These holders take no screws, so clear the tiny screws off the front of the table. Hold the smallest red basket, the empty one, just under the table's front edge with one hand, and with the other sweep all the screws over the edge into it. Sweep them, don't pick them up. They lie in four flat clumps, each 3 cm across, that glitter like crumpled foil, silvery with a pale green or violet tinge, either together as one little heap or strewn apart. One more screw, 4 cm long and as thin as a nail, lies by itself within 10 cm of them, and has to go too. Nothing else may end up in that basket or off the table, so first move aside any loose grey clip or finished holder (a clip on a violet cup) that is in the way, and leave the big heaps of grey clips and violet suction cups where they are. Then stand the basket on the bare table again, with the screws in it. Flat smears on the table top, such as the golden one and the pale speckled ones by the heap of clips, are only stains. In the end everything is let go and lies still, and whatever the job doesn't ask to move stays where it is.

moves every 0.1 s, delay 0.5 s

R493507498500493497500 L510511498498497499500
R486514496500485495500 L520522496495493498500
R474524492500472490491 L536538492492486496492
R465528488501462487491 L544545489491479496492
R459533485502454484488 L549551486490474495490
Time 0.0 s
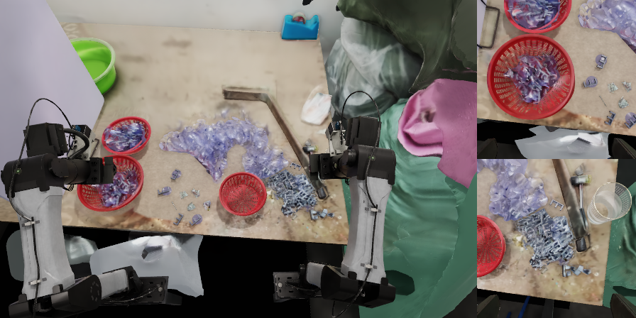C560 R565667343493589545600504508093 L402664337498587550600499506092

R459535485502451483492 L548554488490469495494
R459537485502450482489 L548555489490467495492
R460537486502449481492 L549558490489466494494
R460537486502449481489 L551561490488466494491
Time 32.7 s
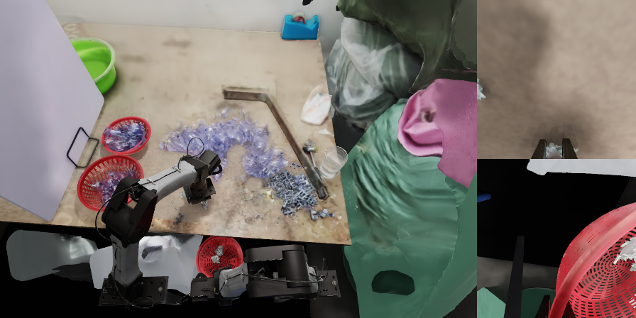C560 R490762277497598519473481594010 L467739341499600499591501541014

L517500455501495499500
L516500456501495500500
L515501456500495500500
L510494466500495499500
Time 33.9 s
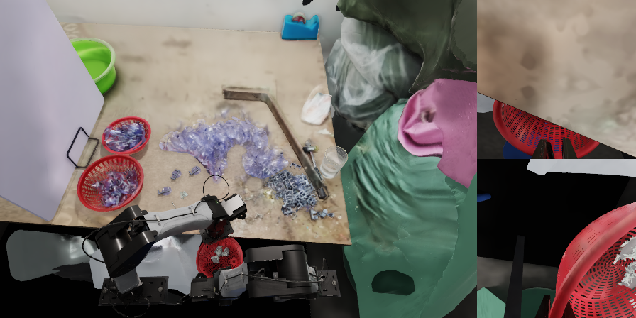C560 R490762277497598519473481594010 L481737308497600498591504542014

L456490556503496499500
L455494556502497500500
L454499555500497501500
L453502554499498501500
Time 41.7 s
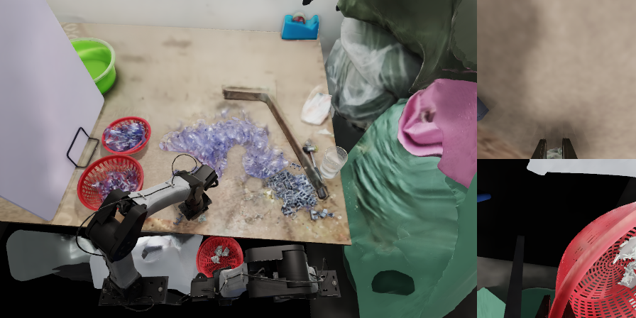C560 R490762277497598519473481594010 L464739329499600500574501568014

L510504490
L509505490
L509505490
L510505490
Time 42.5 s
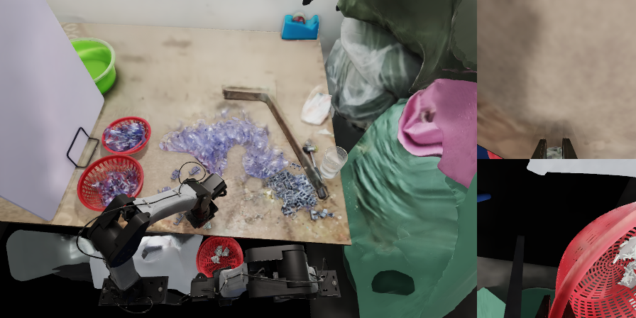C560 R490762277497598519473481594010 L470739323498600501574501567014

L510505489
L510505490
L510505490
L510505490
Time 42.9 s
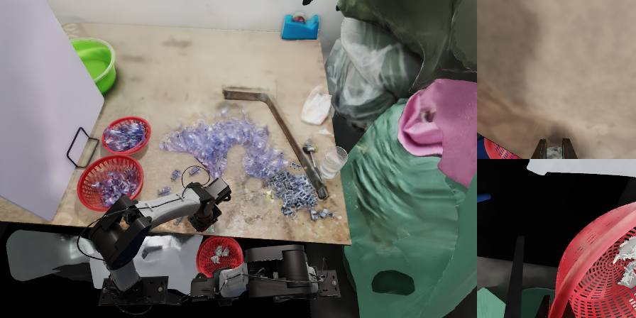C560 R490762277497598519473481594010 L472739320498600501574501567014

L510506490
L510506490
L510506490
L511506490
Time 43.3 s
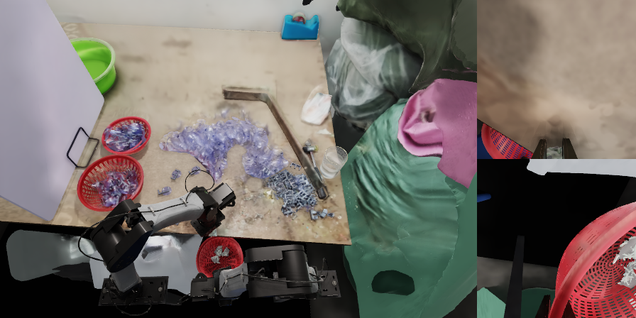C560 R490762277497598519473481594010 L475739316498600501574501567014

L511506491
L511506491
L511506492
L511506492
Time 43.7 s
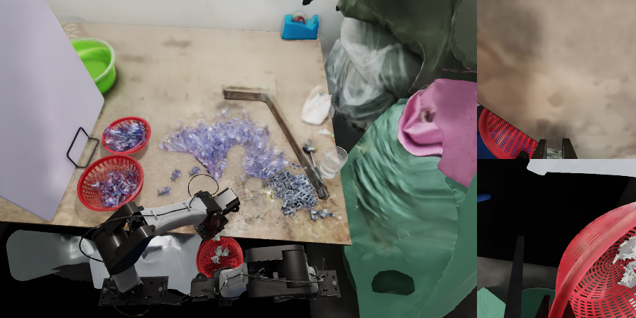C560 R490762277497598519473481594010 L478739313498600501574500567014

L511499493
L511492494
L507483503
L503475512
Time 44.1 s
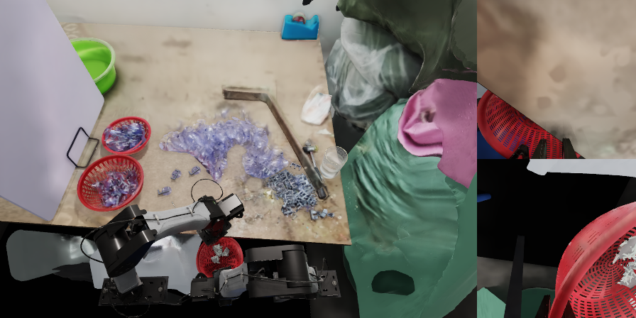C560 R490762277497598519473481594010 L481739309498600501574500567014

L495479519501508497500
L489485522501518496500
L475491527501535497500
L463495527500548498500
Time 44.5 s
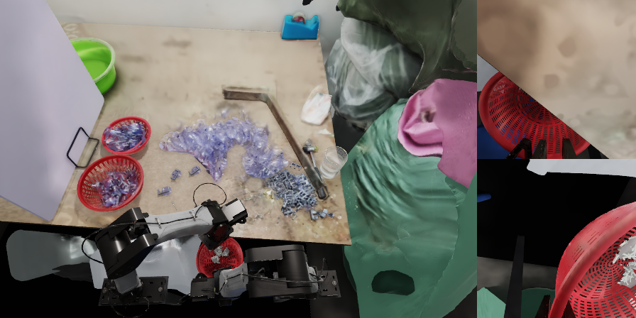C560 R490762277497598519473481594010 L482739305497600500574502567014

L453498528500557500500
L451499528500563500500
L451499528500567500500
L450499528500569499500
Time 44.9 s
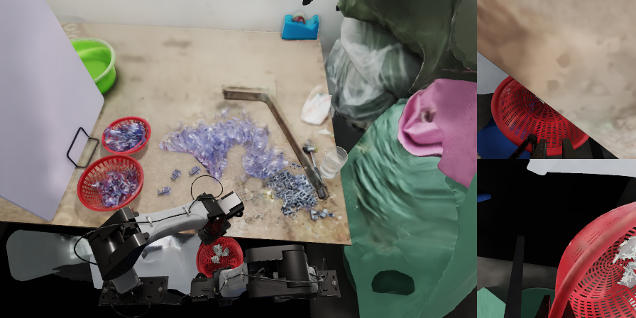C560 R490762277497598519473481594010 L479733309498600500578502562014

L450499528500569500500
L450499527500570500500
L451499526500570500500
L450499526500571500500
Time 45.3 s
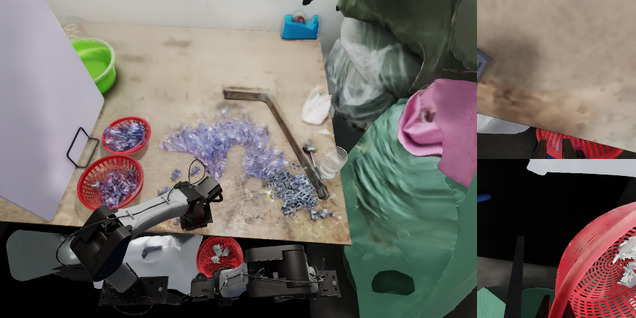C560 R490762277497598519473481594010 L463732319499600500598501520014

L459500525500563500500
L467501524500556500500
L486509521501539500500
L500518518500525500500
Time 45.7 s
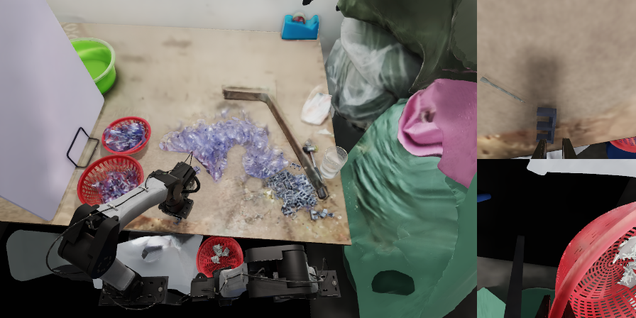C560 R490762277497598519473481594010 L446731329501600499592499461014

L504523513500514500500
L503524509500508500500
L501518505499505500500
L500515499497504501500
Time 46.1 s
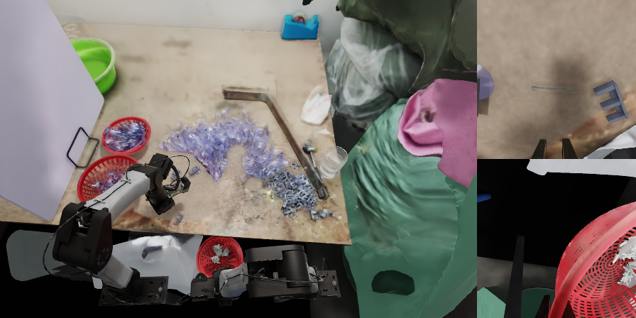C560 R490762277497598519473481594010 L434731335501600498559498419014

L500511500497503501500
L500510501498503501500
L500510501498502501500
L500510501498502501500
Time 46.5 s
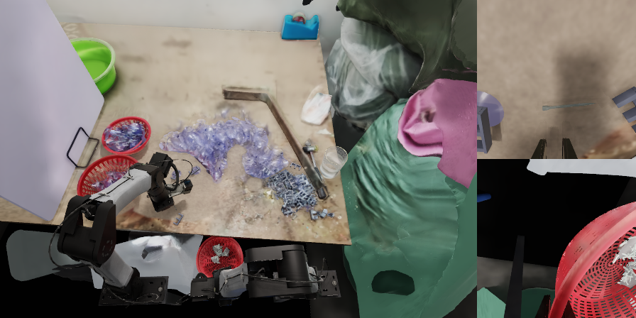C560 R490762277497598519473481594010 L434736339501600500547499412014

L500507501
L500504501
L500501502
hold
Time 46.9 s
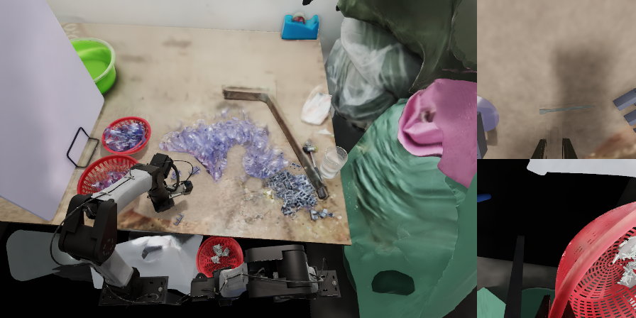C560 R490762277497598519473481594010 L434737339501600499546498411014

hold
hold
hold
L500505501
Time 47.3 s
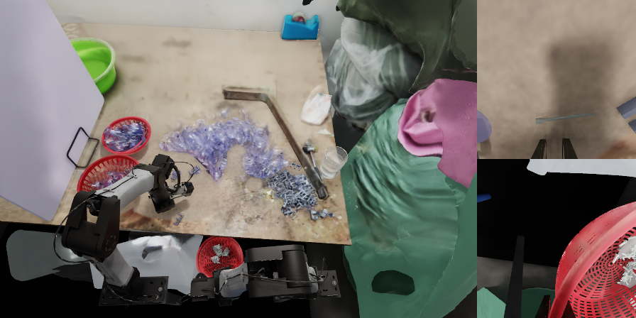C560 R490762277497598519473481594010 L434739339501600497545497411014

L500510500
L503509498
L505508496
L508509497
L511509499497499499500
L515509501497502498500
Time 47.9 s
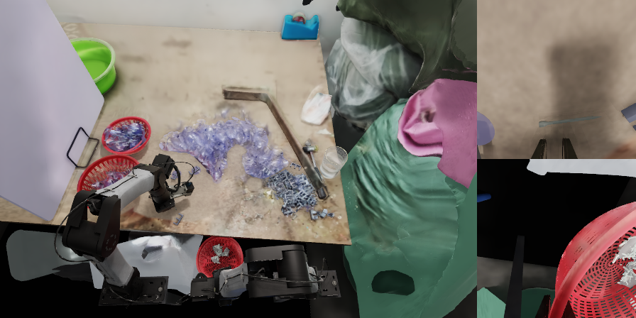C560 R490762277497598519473481594010 L434739340501600498545498411014

L517510501496504498500
L518510501496514498500
L519510501496523498500
L519509500496531497500
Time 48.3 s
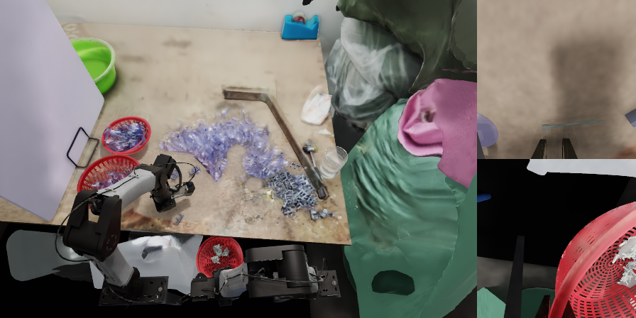C560 R490762277497598519473481594010 L435739341499600500543500410014

L519509499495535497500
L520508497495537497500
L521508496495538497500
L522507494495538497500
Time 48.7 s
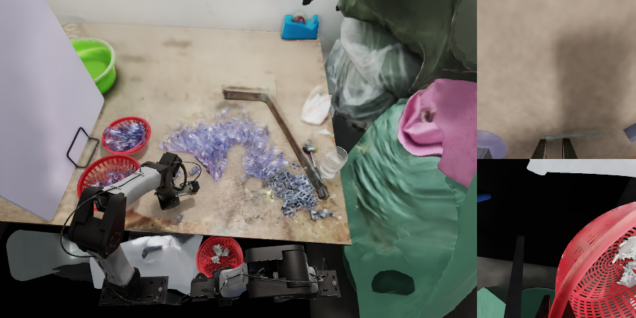C560 R490762277497598519473481594010 L438739343498600500536501407014

L522507493495538497500
L522506492495538497500
L521506491495538497500
L521505490495530497500
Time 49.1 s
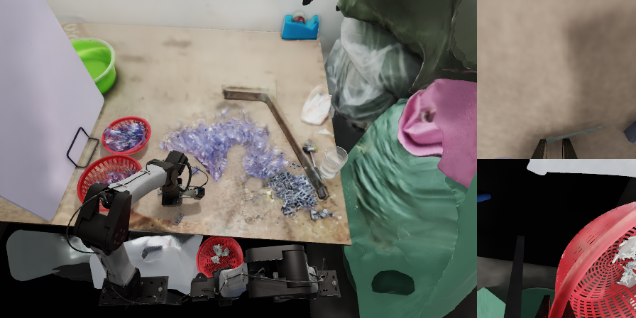C560 R490762277497598519473481594010 L443739345497600500503500400014

L520504488496522496500
L520505487496513496500
L518504486496507496500
L517504484496503497500
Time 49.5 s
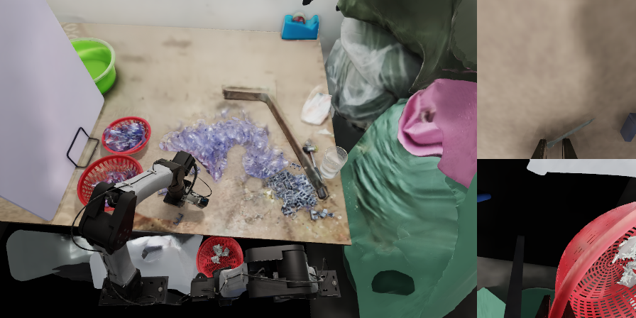C560 R490762277497598519473481594010 L448739345496600500466499406014

L516505483495501497500
L515505483496500497500
L514505483496498498500
L514505482495497498500
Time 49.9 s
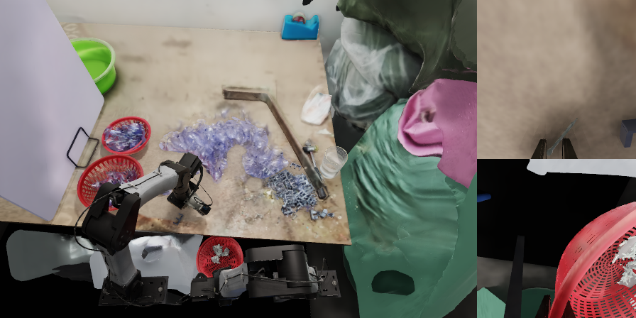C560 R490762277497598519473481594010 L453739344496600500446498416014

L515505481495497497500
L514505481495497497500
L513505481495497498500
L514505480495497498500
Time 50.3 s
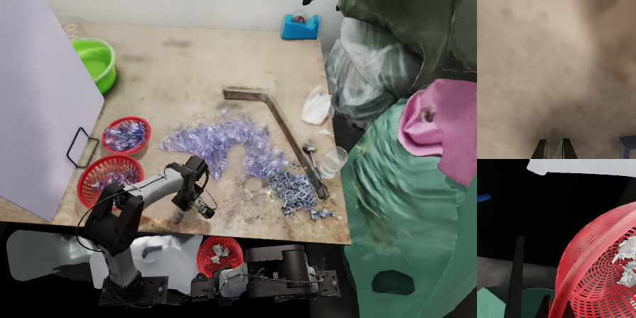C560 R490762277497598519473481594010 L458739342497600501442499418014

L514505480495496498500
L513506480495496498500
L513505481495496498500
L513506481495496498500
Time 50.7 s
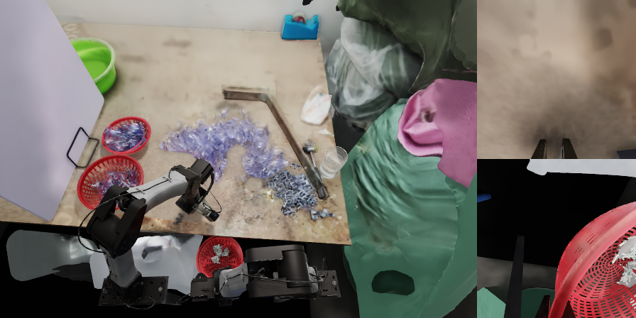C560 R490762277497598519473481594010 L462739339497600501442499419014

L514506481495496498500
L513506481495496498500
L513506481495496498500
L513506481495500498500
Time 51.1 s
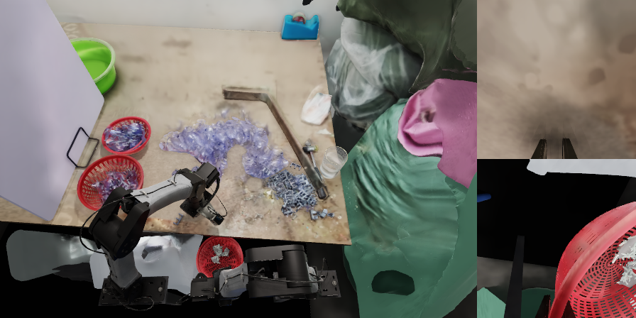C560 R490762277497598519473481594010 L466739336496600501442499419014

L513506481495504498500
L513506482494511498500
L513506482494517499500
L513505481494522499500
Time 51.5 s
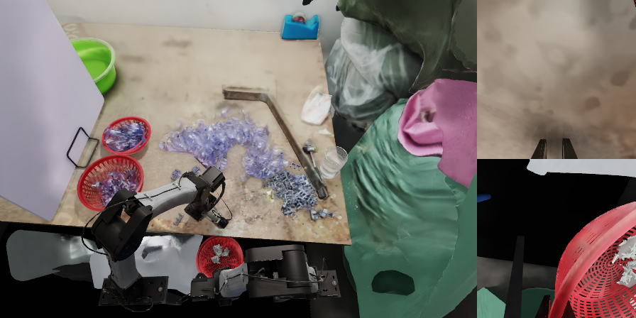C560 R490762277497598519473481594010 L470739333497600501442499419014

L514505481495525499500
L514504481495523498500
L512504481495520499500
L511504480495514499500
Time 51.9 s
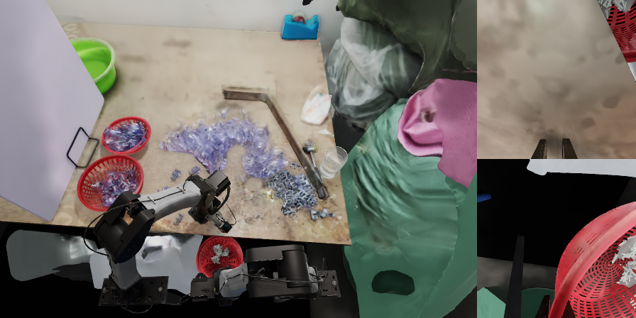C560 R490762277497598519473481594010 L474739331497600502436499423014

L510504479495508499500
L508504479495504499500
L507504479495502499500
L506504478495500499500
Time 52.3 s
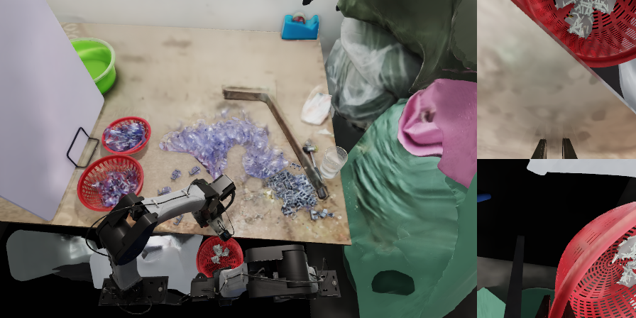C560 R490762277497598519473481594010 L478739327497600502421498439014

L506504477495499499500
L505504476495499499500
L505504475494498499500
L505505474494498499500
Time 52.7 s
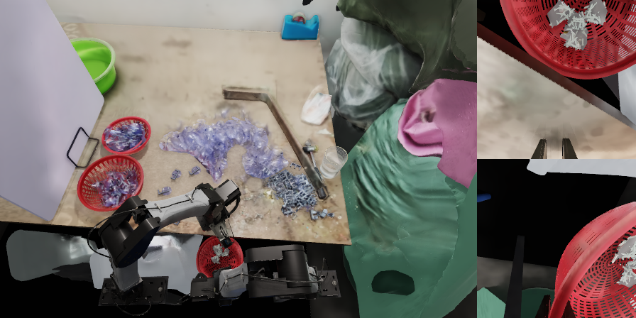C560 R490762277497598519473481594010 L481739323497600502415498448014

L504505474494497499500
L504505474494497499500
L504505473493497499500
L504505472493497499500
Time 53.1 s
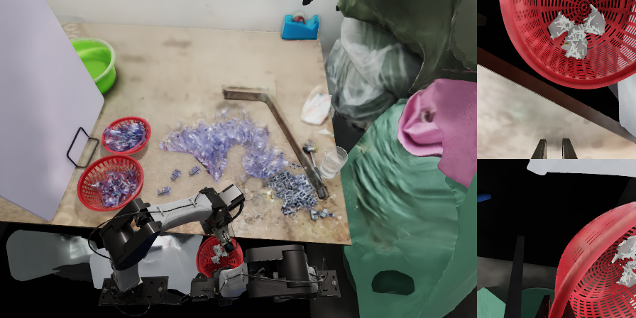C560 R490762277497598519473481594010 L484739320497600503413499450014

L504505472493497499500
L503498474493496499500
L502491475493496500500
L498482486494496499500
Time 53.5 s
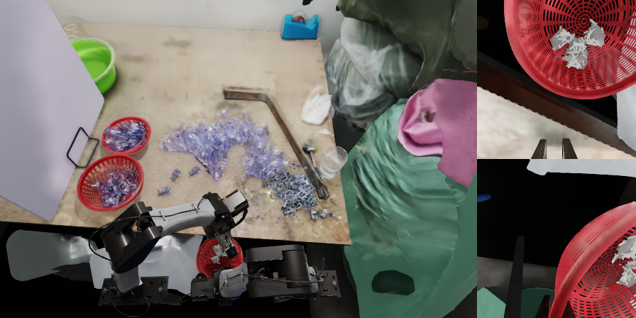C560 R490762277497598519473481594010 L486739316497600504413499451014

L496473499496496498500
L494470509499489495506
L492469513501482493506
L478469515501468494514
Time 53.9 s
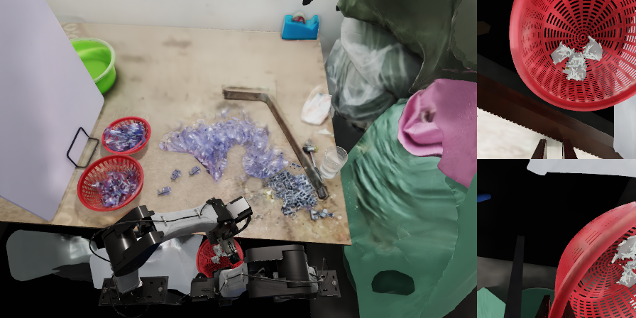C560 R490762277497598519473481594010 L489739311497600502413498451014

L466470515500458495511
L456471515500450496517
L451472513499446496512
L451473512499444497517
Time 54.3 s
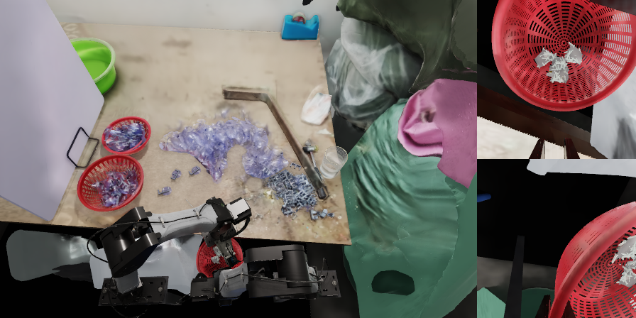C560 R490762277497598519473481594010 L485736309493600498415493448018

L451474512500443497512
L469482506500459497506
L485489499499476497500
L495494495499488498500
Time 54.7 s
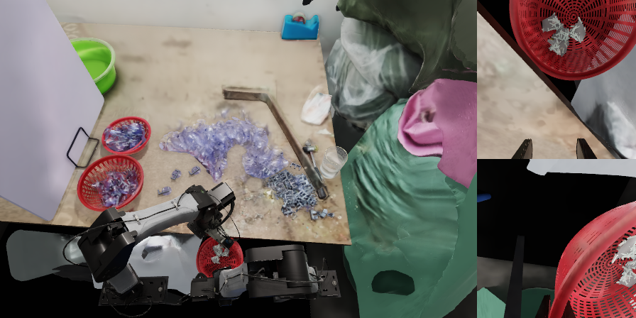C560 R490762277497598519473481594010 L473728317496600499441497419039

L497495494499493498500
L497495494499494498500
L497495494499495498500
L499496495499496497500
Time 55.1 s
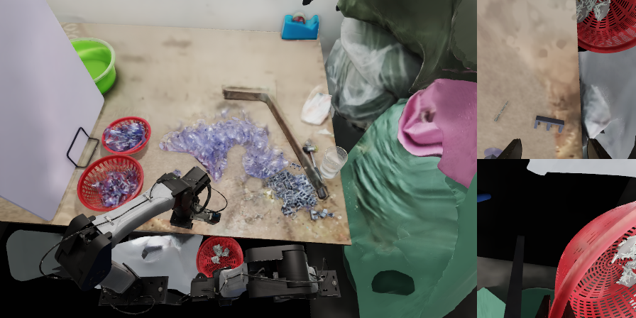C560 R490762277497598519473481594010 L459722322498600499485499401054

L500498497499498498500
L499499498
hold
hold
